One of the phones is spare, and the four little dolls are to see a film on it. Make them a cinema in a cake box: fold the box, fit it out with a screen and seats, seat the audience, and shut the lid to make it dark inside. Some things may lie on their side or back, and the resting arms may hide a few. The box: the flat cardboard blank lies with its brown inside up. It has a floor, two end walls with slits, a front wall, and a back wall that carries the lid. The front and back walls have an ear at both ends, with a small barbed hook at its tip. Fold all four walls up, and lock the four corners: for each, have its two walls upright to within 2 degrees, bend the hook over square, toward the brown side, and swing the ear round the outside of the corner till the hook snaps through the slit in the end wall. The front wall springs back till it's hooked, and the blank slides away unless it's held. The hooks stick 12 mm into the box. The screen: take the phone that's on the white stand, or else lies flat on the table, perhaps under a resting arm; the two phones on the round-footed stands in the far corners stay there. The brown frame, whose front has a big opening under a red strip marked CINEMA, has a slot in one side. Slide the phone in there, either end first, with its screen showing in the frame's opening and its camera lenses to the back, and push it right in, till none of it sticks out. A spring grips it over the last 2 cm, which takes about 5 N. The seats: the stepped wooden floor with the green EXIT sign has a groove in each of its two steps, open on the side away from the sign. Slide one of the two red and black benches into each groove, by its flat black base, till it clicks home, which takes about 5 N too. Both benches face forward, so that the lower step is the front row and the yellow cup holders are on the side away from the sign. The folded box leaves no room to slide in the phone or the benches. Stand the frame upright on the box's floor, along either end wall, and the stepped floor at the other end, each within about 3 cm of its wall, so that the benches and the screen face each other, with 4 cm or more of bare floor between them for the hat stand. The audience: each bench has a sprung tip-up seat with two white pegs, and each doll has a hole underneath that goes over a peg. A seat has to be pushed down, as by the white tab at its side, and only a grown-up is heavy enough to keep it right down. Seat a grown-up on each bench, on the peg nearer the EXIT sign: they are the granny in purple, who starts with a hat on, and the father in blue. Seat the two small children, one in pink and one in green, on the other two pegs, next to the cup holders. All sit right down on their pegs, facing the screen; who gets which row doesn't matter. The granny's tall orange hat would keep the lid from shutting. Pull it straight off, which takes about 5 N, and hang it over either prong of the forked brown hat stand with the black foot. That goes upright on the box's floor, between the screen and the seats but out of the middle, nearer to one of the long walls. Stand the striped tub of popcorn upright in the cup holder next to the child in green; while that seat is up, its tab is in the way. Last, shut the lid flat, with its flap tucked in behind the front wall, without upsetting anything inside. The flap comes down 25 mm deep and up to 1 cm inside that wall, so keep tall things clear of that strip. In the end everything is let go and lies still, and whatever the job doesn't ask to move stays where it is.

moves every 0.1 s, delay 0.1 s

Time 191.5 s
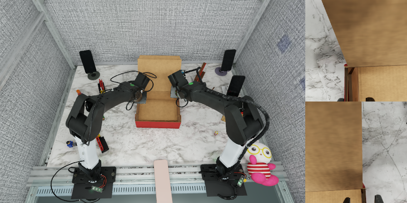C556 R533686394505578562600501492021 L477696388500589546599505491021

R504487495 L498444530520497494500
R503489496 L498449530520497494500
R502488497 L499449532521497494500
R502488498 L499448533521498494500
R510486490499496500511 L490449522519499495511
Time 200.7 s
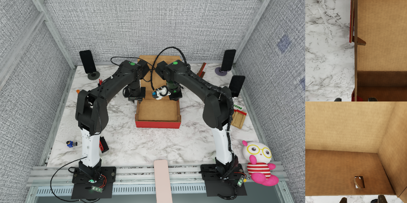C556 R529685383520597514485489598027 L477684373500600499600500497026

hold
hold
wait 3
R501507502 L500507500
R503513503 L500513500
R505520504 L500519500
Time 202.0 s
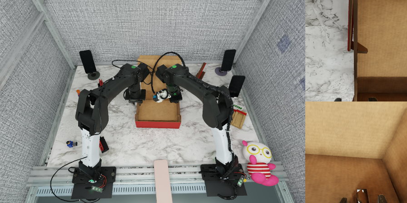C556 R530692384521597513484490598027 L477689373500600499600500496026

R505511504 L500512499
R505511504 L499512499
R505511503 L499513498
R505510502 L499512498
R505508501 L499511498
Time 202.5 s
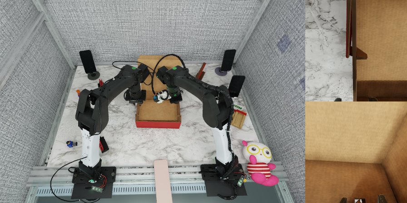C556 R531694385520597514483489598027 L477691373500600499600500496026

R505507501 L499509499
R505506500 L499509498
R505506501499501500490 L499509498
R505506501499500500490 L499509498
R504504501499499500487 L499507498500500501489
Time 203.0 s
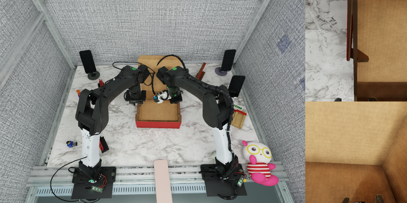C556 R531695385520597514484489598021 L477692374500600499600500496026

R503503501499498500492 L499504499500500500489
R500501501500498500493 L500501500500500500486
R499500502 L500499501501500500492
R500500501500499500492 L498498500500500501488
R501500500500499500494 L497498499500499501493
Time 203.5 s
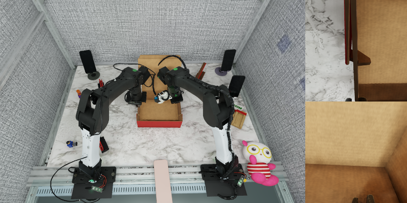C556 R532696385520597514482490598006 L478694373501600500600499496005

R500500501500500500495 L496498499
R500500501500500500495 L497498499
R500499501500500500495 L497498499
R500500501500505501495 L497499499
R500500501500510501495 L497499499
R500500501500515502495 L497499498
R500500501500519502495 L498499499
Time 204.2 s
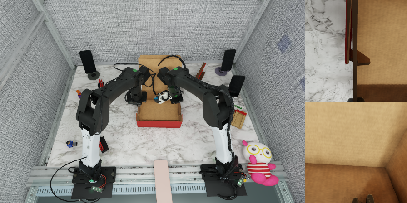C556 R532696385521597513485490598005 L478694374501600500600499497002

R500499502500520503495 L498499499
R500499502500521503495 L498499499
R500499503501522503495 L498499499
R500499503501523504495 L498499499
R500499504500523504495 L498499498
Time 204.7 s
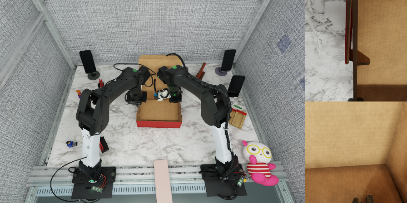C556 R532696385522597509502490599005 L478694374501600500600499496002

R500499504500523504495 L498499498
R500499503500518503495 L498499499
R500499502500513502495 L498499499
R500499501500509502495 L498499499
R500500502500507501495 L499499499
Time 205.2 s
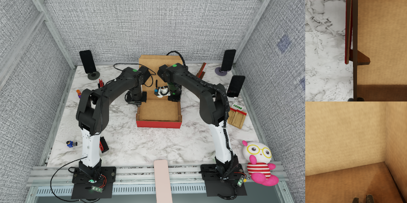C556 R532696386521598506519490598005 L478694374500600500600500496002

R500499502500506501495 L499499499
R500499501500505501495 L499499499
R500499501500504501495 L499499499
L499499499
hold
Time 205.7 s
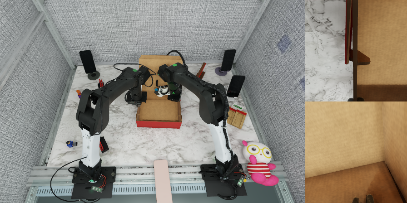C556 R532696386521598505524490596005 L478694374500600500600500496002

hold
hold
hold
hold
R501500500500499500514 L499499499500500500520
R501500500500499500511 L499499499500500500520
